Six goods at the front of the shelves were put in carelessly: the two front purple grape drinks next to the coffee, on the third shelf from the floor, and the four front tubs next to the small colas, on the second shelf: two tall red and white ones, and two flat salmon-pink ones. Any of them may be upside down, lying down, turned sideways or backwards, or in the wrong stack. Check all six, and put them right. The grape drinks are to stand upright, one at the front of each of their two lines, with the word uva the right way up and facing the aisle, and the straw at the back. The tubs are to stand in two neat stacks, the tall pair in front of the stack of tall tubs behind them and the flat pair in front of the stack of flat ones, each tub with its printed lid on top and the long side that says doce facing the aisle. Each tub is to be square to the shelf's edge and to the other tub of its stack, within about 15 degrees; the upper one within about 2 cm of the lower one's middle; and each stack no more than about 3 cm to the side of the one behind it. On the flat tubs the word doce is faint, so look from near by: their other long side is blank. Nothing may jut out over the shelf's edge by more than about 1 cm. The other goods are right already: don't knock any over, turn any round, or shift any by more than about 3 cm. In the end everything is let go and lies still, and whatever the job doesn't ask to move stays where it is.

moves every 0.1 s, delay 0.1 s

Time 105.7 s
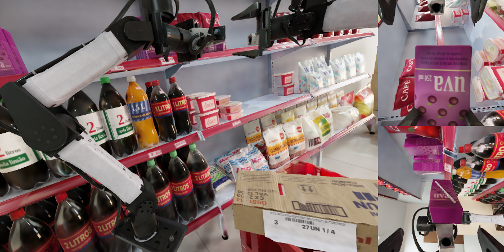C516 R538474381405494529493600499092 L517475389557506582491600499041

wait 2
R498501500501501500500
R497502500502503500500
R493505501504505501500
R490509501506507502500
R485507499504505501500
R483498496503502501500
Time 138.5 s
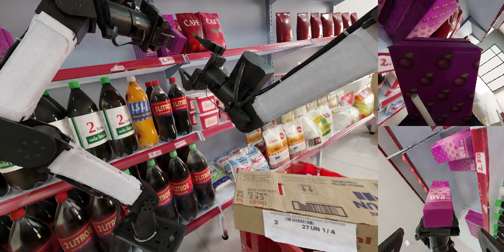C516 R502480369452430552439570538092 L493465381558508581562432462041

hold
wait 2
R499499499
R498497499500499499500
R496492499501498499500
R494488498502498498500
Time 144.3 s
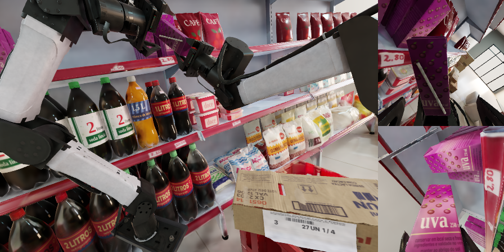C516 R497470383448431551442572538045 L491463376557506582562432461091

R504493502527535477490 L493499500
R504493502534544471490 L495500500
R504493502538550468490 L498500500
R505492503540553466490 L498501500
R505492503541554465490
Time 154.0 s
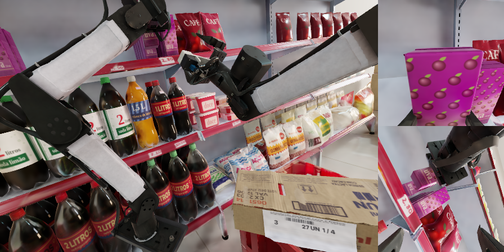C516 R505477379446431548560428464092 L473449400470485594595502531041

L503512516496492507490
L505513516496494507490
L507512513496497507490
L507511513497497506490
L506511514497496506490
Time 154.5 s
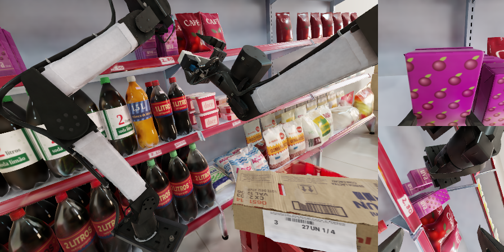C516 R505477379446431548560428464092 L471449403460485591591502541041

L506512516497496506490
L509512514496498507490
L511511512497500507490
L511510510497501506490
L510510509497501506490
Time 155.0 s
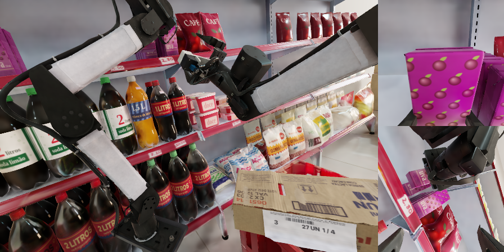C516 R505477379446431548560428464092 L470450404457486589590503544041

L510510509497501506490
L510510509497501506490
L509508508498501505490
L508505506499502504490
L505502504500502503490
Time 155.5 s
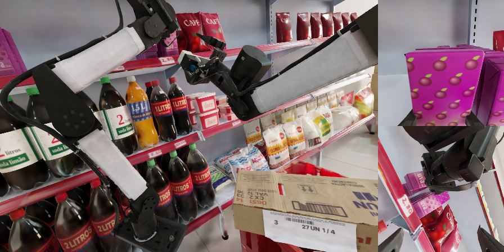C516 R505477379446431548560428464092 L472453406457486589589508544041

L502500501
hold
hold
L498498498
L498498498
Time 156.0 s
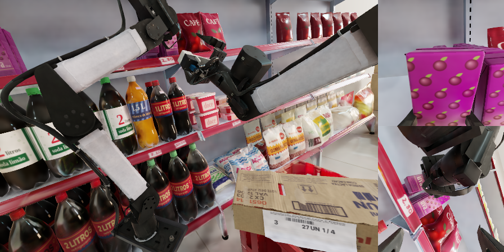C516 R505477379446431548560428464092 L473453407459485590590510543041

L498498498
L498498498
L498498498
L498499498
L498499499
L498499499
hold
L498499499
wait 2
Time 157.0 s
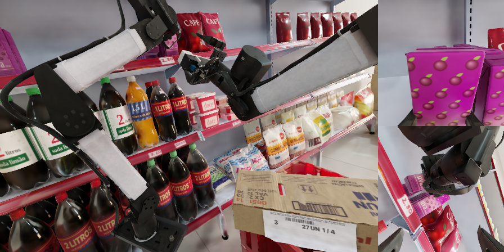C516 R505477379446431548560428464092 L473453407459485590590509543041

hold
hold
hold
L499501501
L498501503
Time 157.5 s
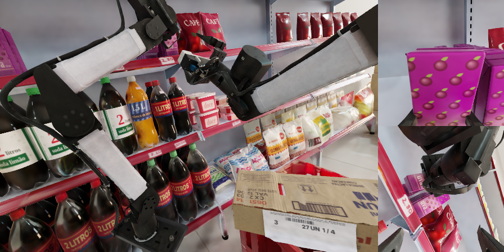C516 R505477379446431548560428464092 L473453407459485590590510543041

L497504505
L497505507
L499504505
L501506504
L503509504
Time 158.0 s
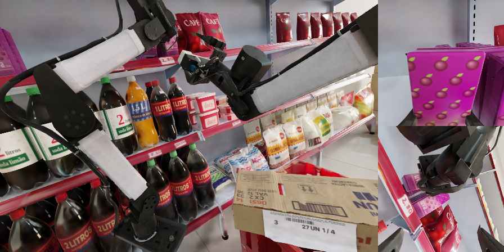C516 R505477379446431548560428464092 L471454409458485589589509544041

L503511504
L503511503
L502510502
L501508502
L502507502
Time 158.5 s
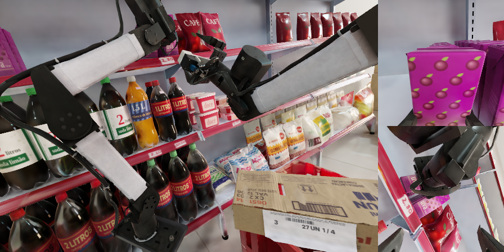C516 R505477379446431548560428464092 L471456409459485590590509542041

L502507503
L503507503
L502507503498499500530
L502507503498499500530
L502507503498499500520
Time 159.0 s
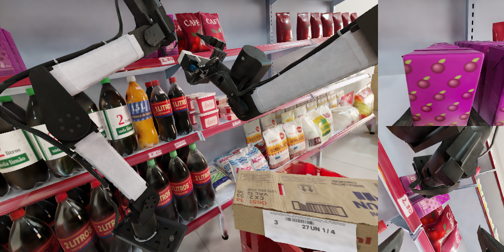C516 R505477379446431548560428464092 L471456409460485590591507542069

L502507503
L502506502
L501505502
L501504501
L501503501
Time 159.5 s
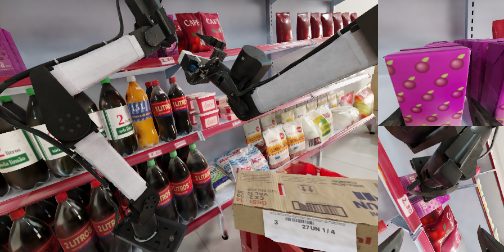C516 R505477379446431548560428464092 L471457409459485590590508542069

L501502501
L501501501
L502501501
L502500501
hold
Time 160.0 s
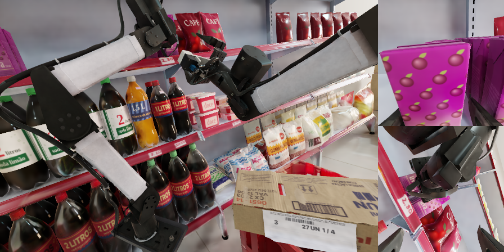C516 R505477379446431548560428464092 L471458409458486590590509543069

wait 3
L501499498
L502499497
L505500492500501500500
L510503488500503501500
L513505481499509502500
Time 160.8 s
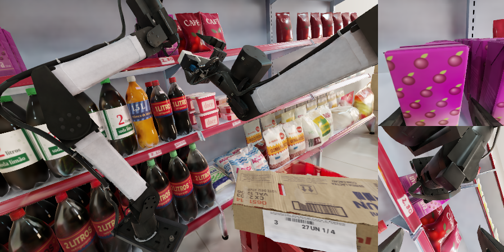C516 R505477379446431548560428464092 L473458408459486590591505542069

L513505475498513503500
L510503470499517502522
L507503467500518500522
L501501466500517497511
L498500467500516496500
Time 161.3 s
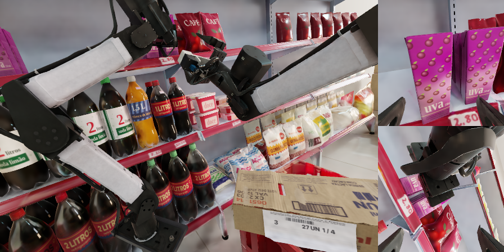C516 R505477379446431548560428464092 L477460394482488598598509519091

L497500479500510496500
L506502489500508498500
L514502494500508500500
L522503496501509502500
L521502497501508501500
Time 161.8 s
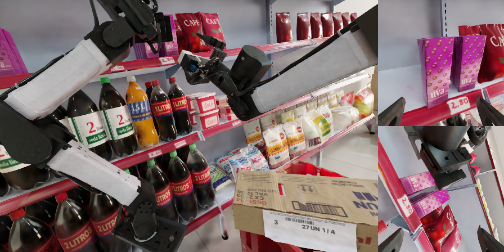C516 R505477379446431548560429464092 L478460389492488599599506509091

L518501497501508501500
L516499498502507501500
L515498499502507501500
L515498499502506501500
L516498499502506500500
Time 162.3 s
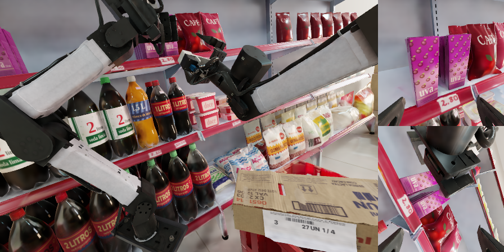C516 R505477379446431548560429464092 L482460389497487599600507504091

L516498499502506500500
L511498499502506500500
L508497498502505499500
L505497498502504499500
L504498498501503499500
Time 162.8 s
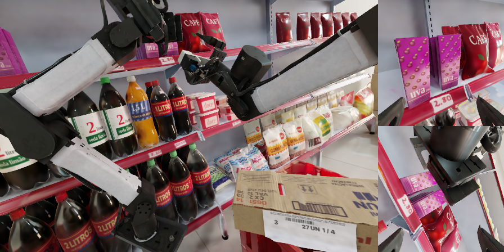C516 R505477379446431548560429464092 L485460389500487599600509501091

L503498498501503499500
L503498498501503499500
L502498499
L501498499
hold
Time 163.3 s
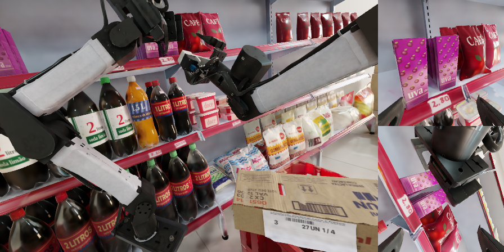C516 R505477379446431548560429464092 L486460389503486599600508498091

hold
hold
hold
L497502502499498500460
L495504504498497499460
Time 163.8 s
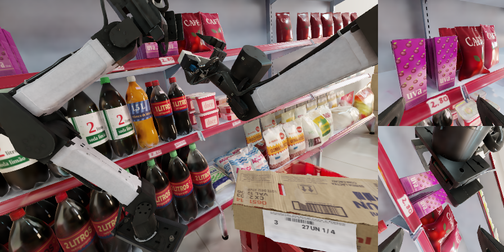C516 R505477379446431548560429464092 L487460389503486599600508498070

L488508508495493497460
L482511512494489495460
L475509514493486490465
L474507513494485489485
L478503509496488487500
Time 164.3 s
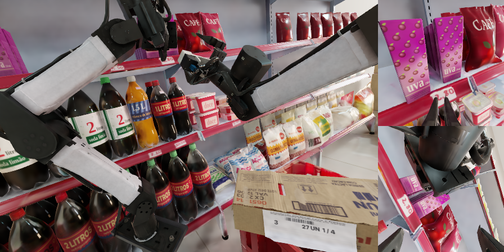C516 R505477379446431548560429464092 L484467393495496600599513506002

L480501507497489487500
L480500506498489489500
L481498506499489489500
L483498505499490491500
L484498504500491492500
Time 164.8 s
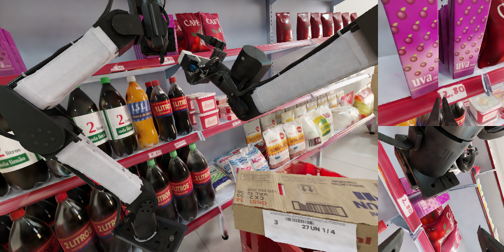C516 R505477379446431548560429464092 L480470396486503599599508514002

L484498504500491492500
L484499504500491494500
L485497503500492494500
L486494501501493494500
L489492500502494495500
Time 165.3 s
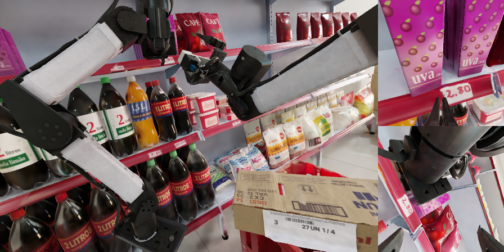C516 R505477379446431548560429464092 L478472398481506598598505519002

L490493500502495496500
L490494500502495498500
L490494500502495498500
L492494499501496498500
L494496499501497499500
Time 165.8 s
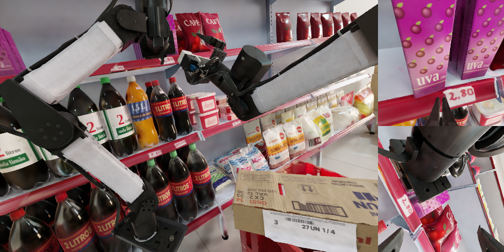C516 R505477379446431548560429464092 L477471398478506597598503522002

L496498500
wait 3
L501502500
L501502500
L501502500
L501502500
hold
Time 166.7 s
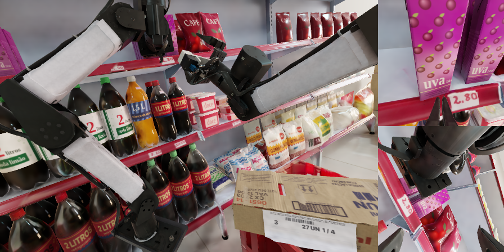C516 R505477379446431548560429464092 L476470398477505597597501523002

hold
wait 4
L500500501
L499500502
L497500505
L495500508
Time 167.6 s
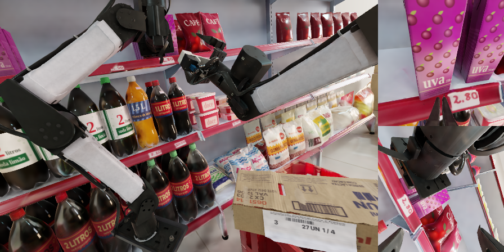C516 R505477379446431548560429464092 L475471399475505597597502525002

L496500509
L498501509
L502501507499503501500
L502502507499503501500
L502501508
